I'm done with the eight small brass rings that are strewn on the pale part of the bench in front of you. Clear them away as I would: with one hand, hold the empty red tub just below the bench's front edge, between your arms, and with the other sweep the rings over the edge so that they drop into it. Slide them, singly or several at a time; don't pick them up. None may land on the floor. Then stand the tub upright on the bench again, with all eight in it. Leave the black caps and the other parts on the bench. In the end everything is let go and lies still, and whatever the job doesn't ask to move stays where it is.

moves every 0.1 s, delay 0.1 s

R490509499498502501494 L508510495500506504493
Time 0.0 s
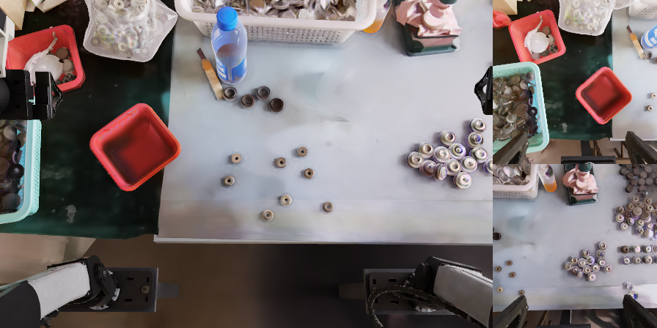C574 R589642320502587549600499498093 L412645322501590544600500497094

R479518499496504501494 L516519490500512507493
R461534496493508502483 L530536481501524514481
R449542495491512503486 L538543476504532519484
R444547494491517503479 L542548475506538523477
R445549496491522503486 L541549478507539524484
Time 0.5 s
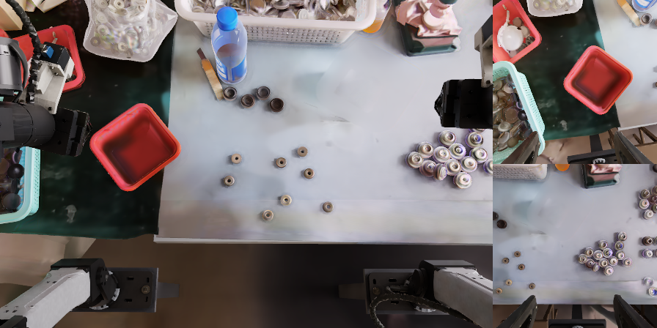C574 R574654318500592538600501498071 L425660313502592538594511469068

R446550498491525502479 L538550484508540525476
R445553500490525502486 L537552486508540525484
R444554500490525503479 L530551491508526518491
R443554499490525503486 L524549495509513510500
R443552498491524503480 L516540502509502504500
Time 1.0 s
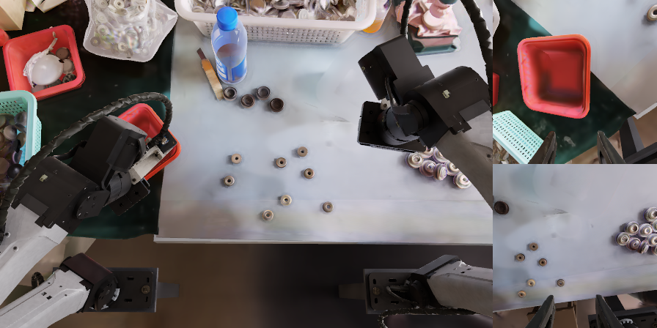C574 R548676315503598521598501481037 L442686301497592538557533425040

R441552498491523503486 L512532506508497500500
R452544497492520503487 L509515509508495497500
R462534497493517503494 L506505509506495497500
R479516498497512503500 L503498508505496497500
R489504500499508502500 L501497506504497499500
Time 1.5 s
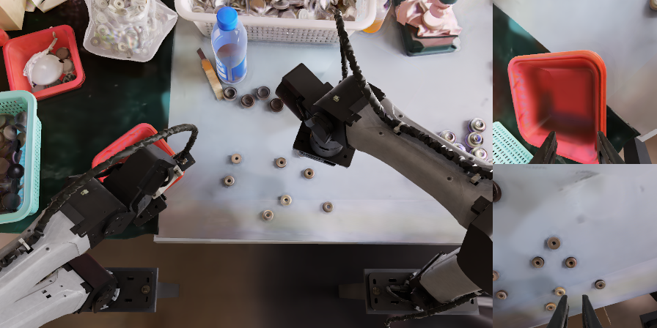C574 R528696314505600508593499462016 L446697300496590543555538426040

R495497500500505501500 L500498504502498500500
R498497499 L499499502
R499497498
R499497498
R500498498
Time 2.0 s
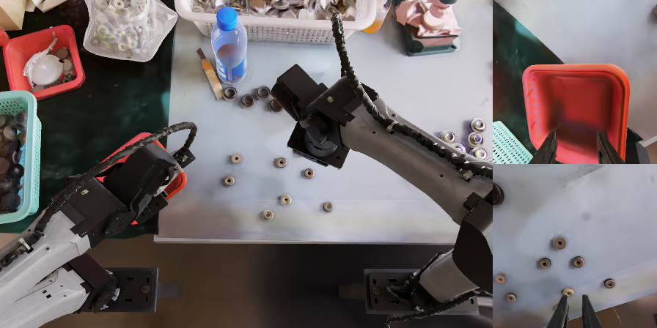C574 R526696314503600509590502457016 L446696301496589545557539427040

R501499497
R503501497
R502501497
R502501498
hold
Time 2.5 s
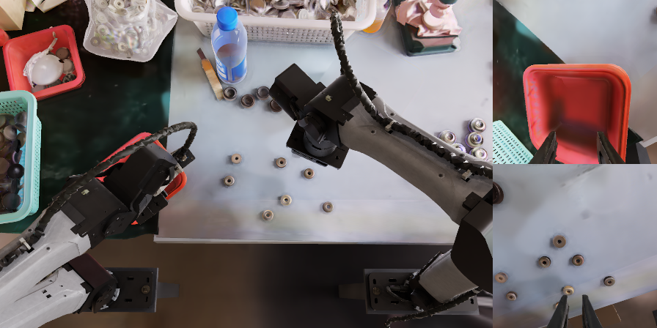C574 R526695314504600508590500457016 L446696301495589545557539428040

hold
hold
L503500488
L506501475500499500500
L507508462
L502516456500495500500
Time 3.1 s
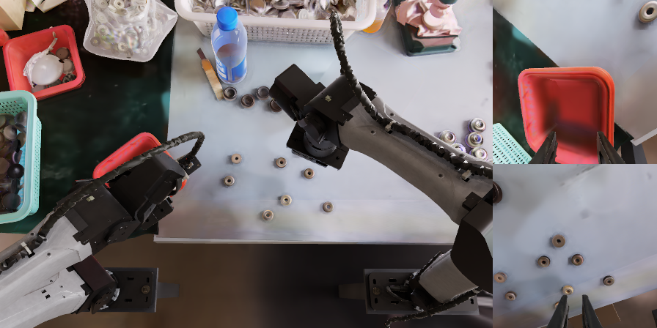C574 R526695313504600507590500457015 L450696298498589546554539426040

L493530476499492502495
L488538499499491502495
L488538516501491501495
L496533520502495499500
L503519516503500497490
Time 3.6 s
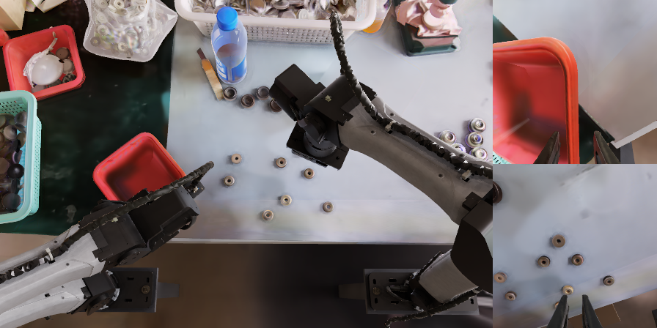C574 R526695313504600507590500457015 L448709291492590543557539428033

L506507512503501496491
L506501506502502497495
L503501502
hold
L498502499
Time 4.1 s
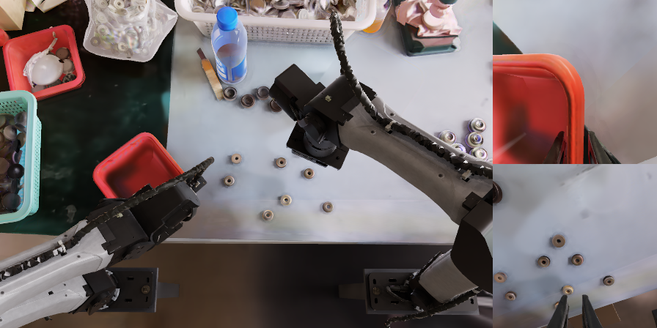C574 R526695313504600507590500457015 L449712294495589546559540430024

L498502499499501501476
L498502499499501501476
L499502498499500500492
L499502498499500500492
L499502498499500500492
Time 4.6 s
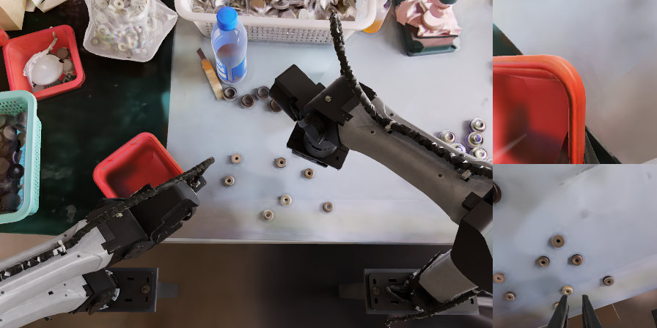C574 R526696313504600507590500457015 L449712295495589546558540429009

L499493498
L499484498
L499471498
L500458500
L502463503
L500476502
L496490500
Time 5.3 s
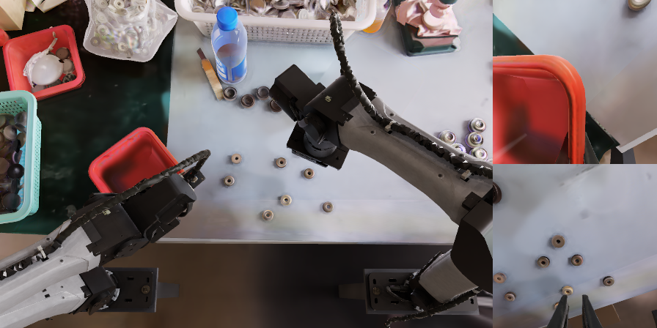C574 R526696313504600508590500457015 L450703294496589545558538428009

L497493501
L500492503
L502491504
L502491504
L503492504
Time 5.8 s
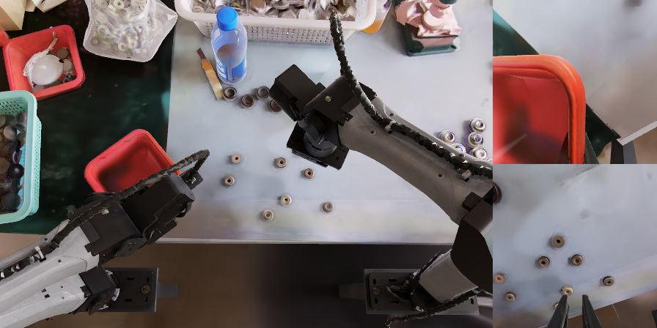C574 R526696313504600508590500457015 L448703293494590543557538428009

L501495503
L500497502
L499498502
L500499502
hold
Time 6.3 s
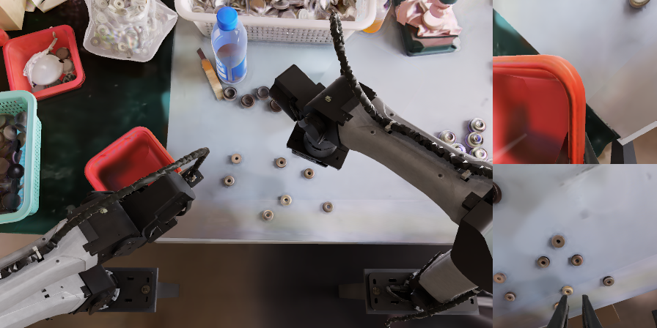C574 R526696313504600508590500457015 L449701294495590544558539428009

hold
hold
hold
L511500495500504500492
L522500489501507500492
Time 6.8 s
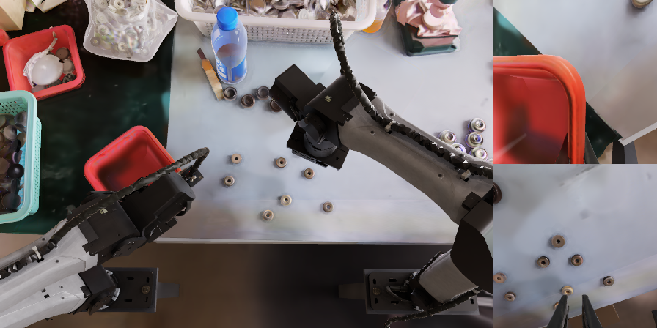C574 R526696313504600508590500457015 L449701294494589545558540428009

L542501478500513500492
L556502470500516500492
L564502465500517499492
L567502464501517498492
L568502465501517497492
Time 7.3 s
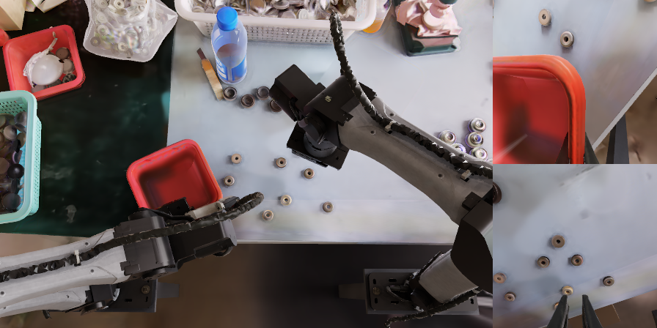C574 R526696313504600508590500457015 L469701284504589545536541416009

L569502465501518497492
L569503463501519498492
L569503461501520498492
L561505452501518499492
L553507444501515500492
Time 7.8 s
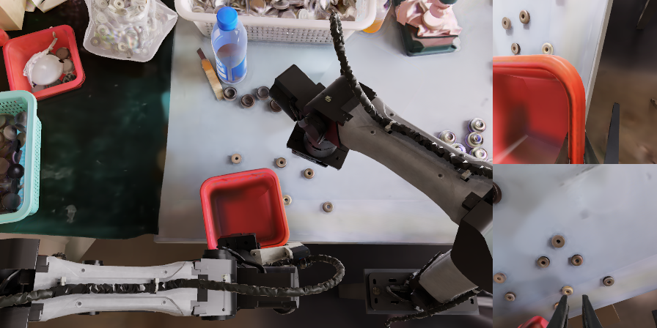C574 R526696313504600508590500457015 L498701269519588543512541410009

L540509435500510501492
L529511431500506501492
R504505495500504500500 L519519434500502502492
R509511489500509500500 L513526439501500503492
R519522478500518500500 L505543462501497504492
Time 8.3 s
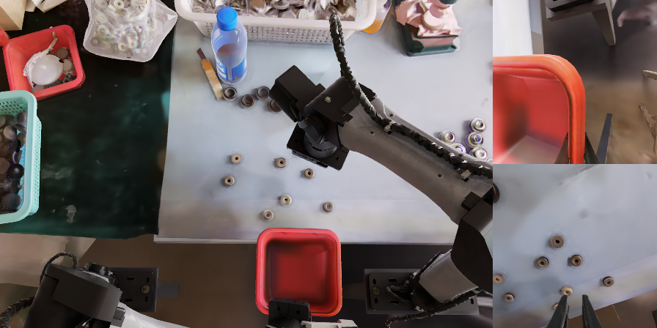C574 R527697312505600507590499456015 L517703240529588538496540409009

R524528473502525501500 L499557482502496504492
R526532470503530502500 L494567498502495503492
R524533473504533502500 L494572504502496502492
R516525482505529503500 L493573505501497501492
R510519489505524503500 L496572504
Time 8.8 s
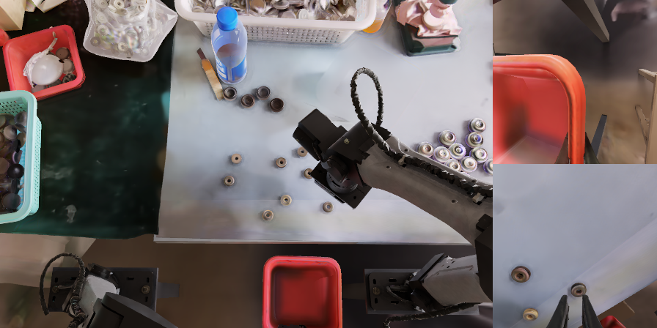C574 R540710298509600502573494432015 L519724232526588539495542409009

R502515499505516503500 L498552516
R498516503504510502500 L499534529
R497516505503506502500 L499514537
R498516504502504501500 L499505537
R499512502 L497501522
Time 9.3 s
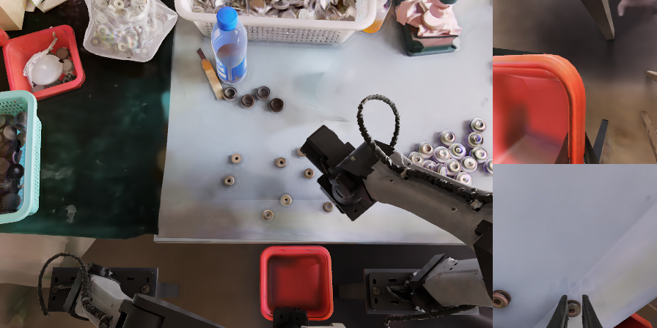C574 R542717296507600505562499422015 L519739241525588540499542409009

R499507502 L496499508
R500504502 L497497500
R501503501 L496498499
R502503499 L494499499
R502503499 L493499499
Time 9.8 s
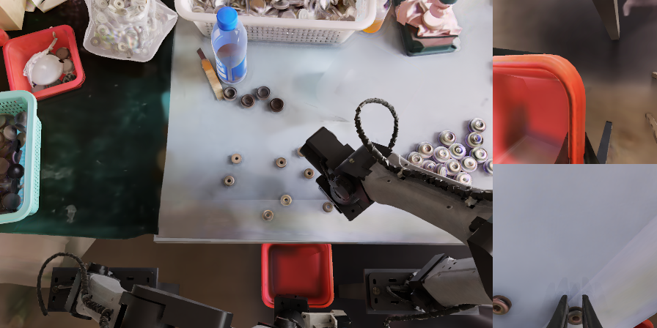C574 R541718297506600506561501421015 L519739245525588541499542409009

R502503499 L494500500
R501502499 L496500499
L498501499
L498501499
L498501499
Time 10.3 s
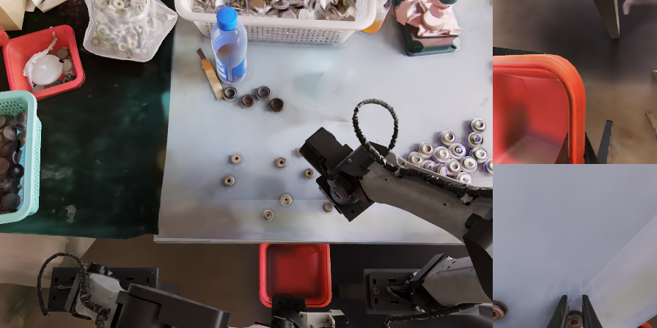C574 R541719297507600505560500420015 L518739245525588540498542409009

hold
hold
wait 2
R493500495500495500500
R487500490500491500500
R474500477500483500500
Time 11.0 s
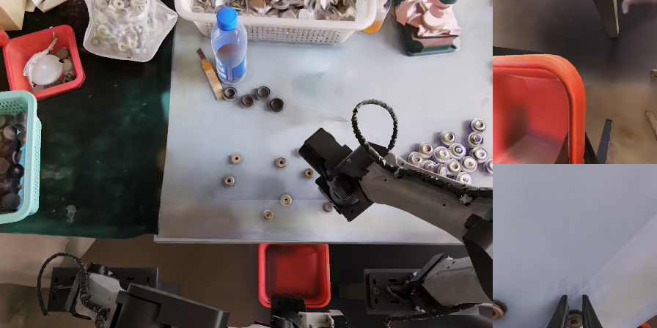C574 R540719296507600505562500421015 L518739245525588540498542409009

R466500468500477500500
R462500458500472500500
R463500453500471500500
R469500453500473500500
R475500455500475500500
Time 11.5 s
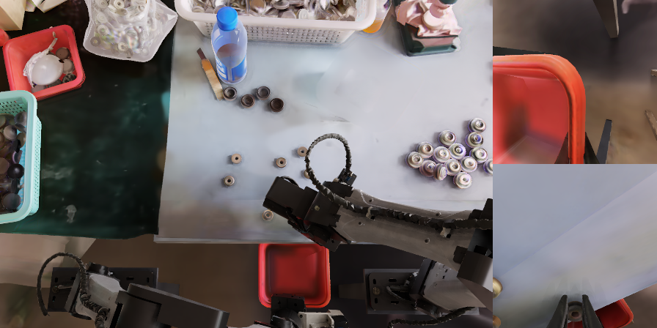C574 R526719280505600508586500449015 L518739245525588540498542409009

R483487478500488500500
R488474499500499500500
R482471526500507500500
R476473541500509500500
R474488549499509499500 L493500501
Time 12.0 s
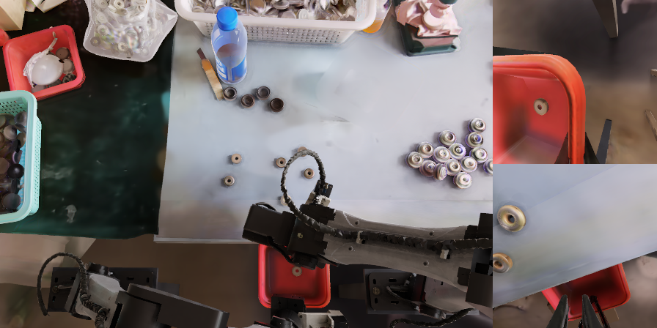C574 R517713276503600509591501459015 L518739245525588540498541409009

R476499550499507498500 L485500501
R481509538499506498500 L474500501
R485514527499505499500 L468499501
R491515514 L466499501
R493515508 L467499502500498498492
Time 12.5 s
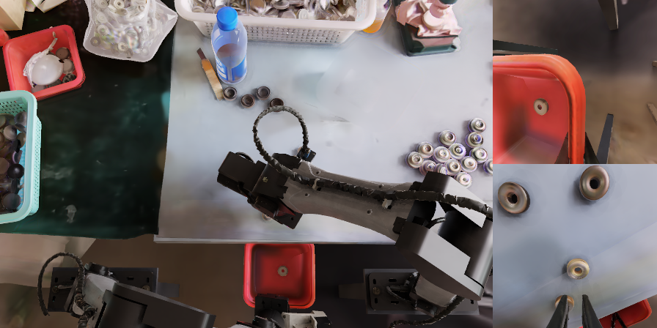C574 R509716292507600507585498447015 L508739245524589539495542409009

R493508505 L474499502500497497492
R494503504 L479499502500497497492
R497502502 L490500501500497497492
R499502501 L497500502500497498492
L502500502500497498492
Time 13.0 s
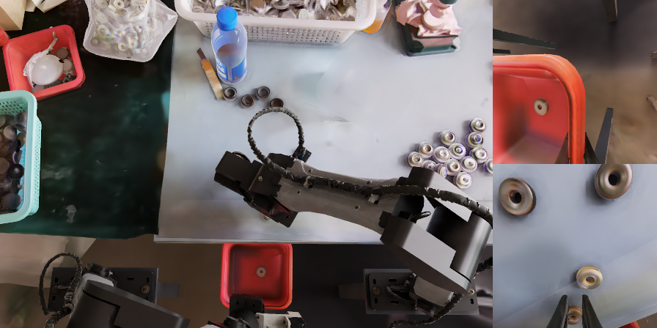C574 R507719294505600508585499447015 L497738245525589539495541409009

L501500502
L501500503
L500501503
L500501503
hold
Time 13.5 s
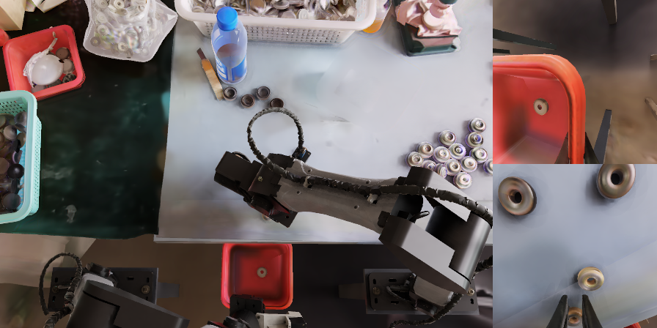C574 R507719294505600508585500447015 L498738245525589538497541409009

L500500502
hold
hold
hold
hold
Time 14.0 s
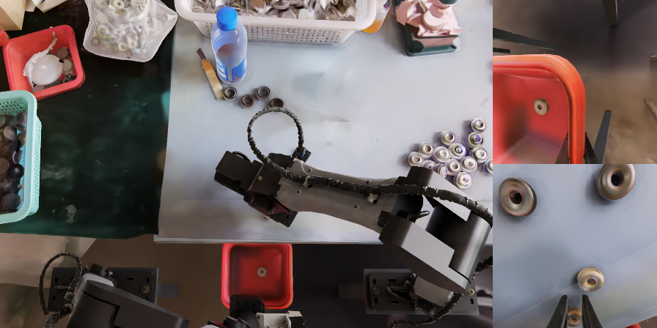C574 R507719294505600508585500447015 L498738245526589539498541409009

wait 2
R496500494500498500500
R493500489500496500500
R487500478500491500500
R481500467500487500500
R478500459500484500500
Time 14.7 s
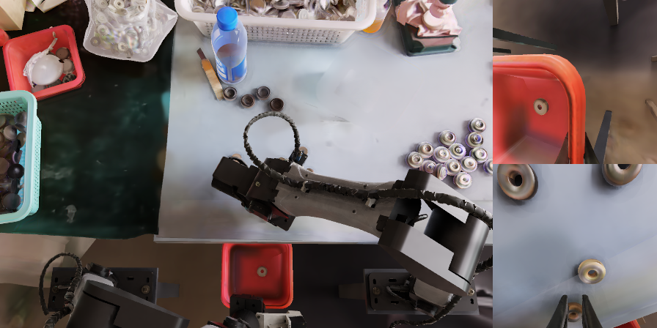C574 R505719290505600508587499451015 L498738245526588539498541409009

R478499456500483500500
R482499459500485500500
R485499462500486500500
R496488483500498500500
R506476503500509500500
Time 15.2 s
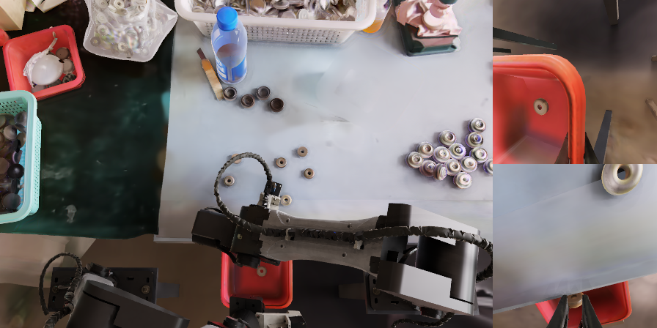C574 R498719273503600509596499472015 L498738245525588539498541409009

R524472531500518500500
R535468553501523502500
R543475564502523503500
R548487564501521502500
R540498546500518500500
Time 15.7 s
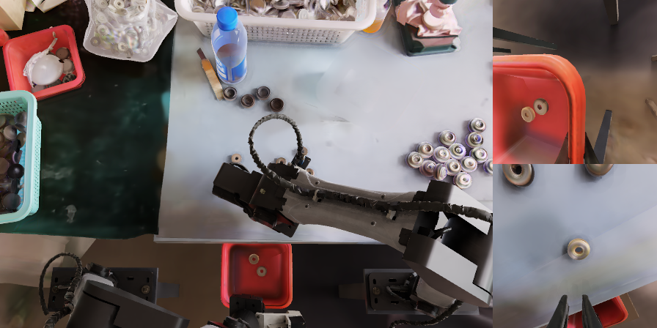C574 R509713291505600507586499448015 L498738245525588539498541409009

R527502533501517500500
R510507516501509501500
R501513505501504501500
R499516501
R498514501
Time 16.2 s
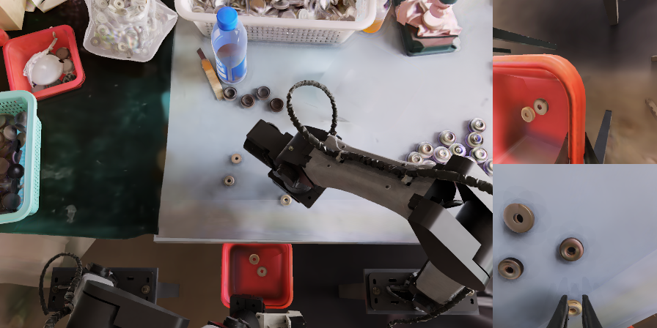C574 R519716302507600505576498435015 L498738245525588539498541409009

R496507502
R495502503502502502500
R496499502
R497499501
R498499501
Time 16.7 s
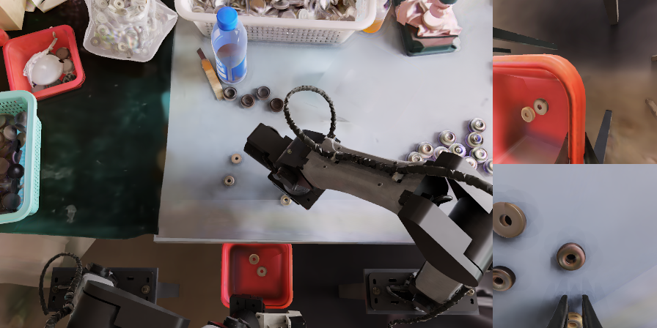C574 R519719302507600506576499435015 L498738245525588539498541409009

hold
hold
hold
R493499493501497500500
R487499486501493500500
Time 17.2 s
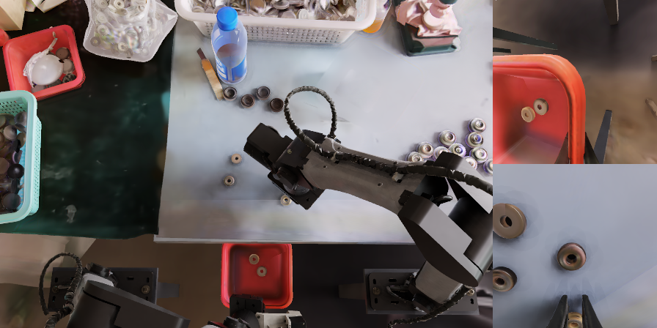C574 R519719302506600506575499433015 L498738245525588539498541409009

R476499471501486500500
R469499460500481500500
R467499450500477500500
R467499444500475500500
R473499446500477500500
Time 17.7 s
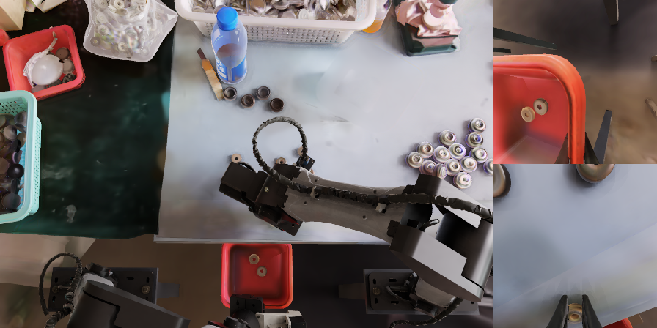C574 R508719287505600507588499452015 L498738245525588539498541409009

R478499449501479500500
R493487477500495500500
R506474501500510500500
R526470535501521500500
R538468556501526501500
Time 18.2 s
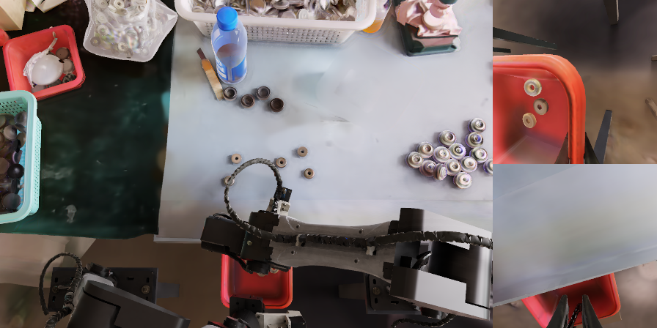C574 R504718273505600507594498465015 L498738245525588539498541409009

R549475568501526501500
R556486570501524499500
R557495566500521499500
R555499563500518499500
R542502549500518499500
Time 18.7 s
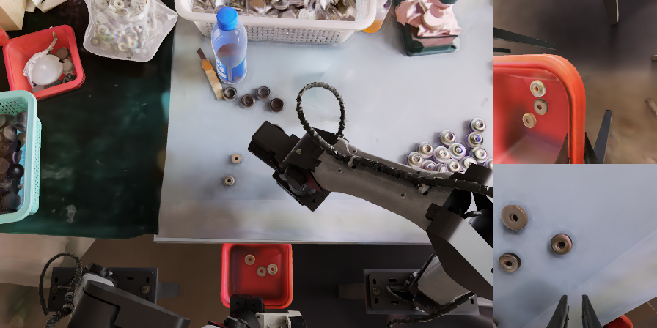C574 R523712303506600506571500430015 L498738245525588539498541409009

R527505537500517499500
R509509521501510500500
R500512512502505501500
R497512508503502501500
R498513505
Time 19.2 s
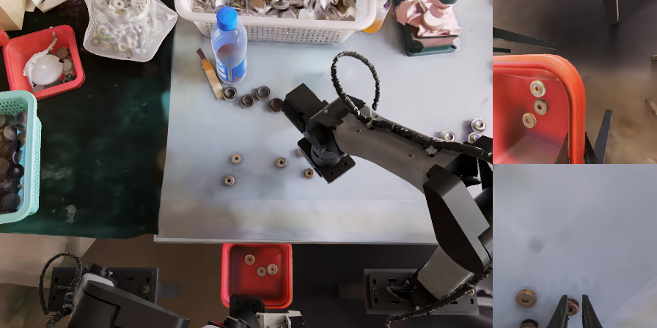C574 R533716314508600503557498418015 L498738245525588539498541409009

R500509503
R500505503
R500502503
R501501502
R502501501
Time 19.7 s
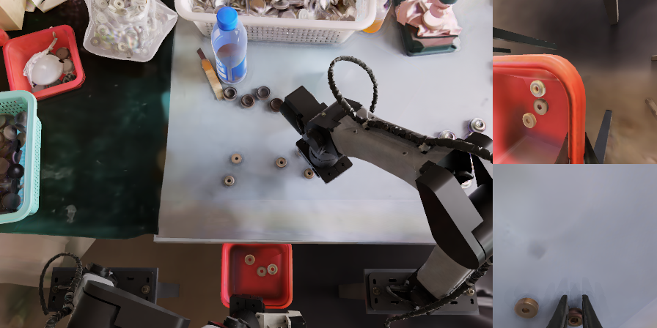C574 R532719315507600505556500417015 L498738245525588539498541409009

R502501500
R502501500
R502501500
hold
hold
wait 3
